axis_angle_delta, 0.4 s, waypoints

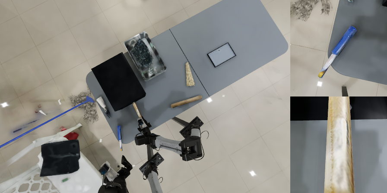R 352 38 57, 77 -23 -59, -26 -96 3, 24. L 277 278 319, 48 1 -88, 1 -100 0, 95. Camera 439 -65 960, 3 -4 -100, -66 -75 1

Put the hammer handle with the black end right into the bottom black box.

right position: 8.9 -0.3 -2.2; rotation: 0.50 0.48 0.72 3.5; gripper: 0.0
left position: 0.0 0.0 0.0
